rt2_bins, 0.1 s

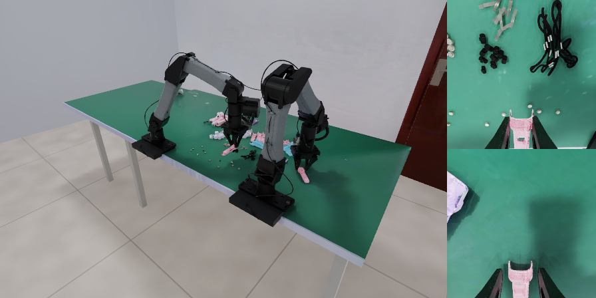R 236 -334 19, -2 1 -100, 69 -72 -2, 39. L 139 -58 71, -1 0 -100, 0 -100 0, 24. Camera -632 -665 618, 65 57 -50, 65 -76 -1

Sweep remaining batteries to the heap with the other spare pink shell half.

0 128 128 128 128 128 128 150 126 117 128 128 128 125 218
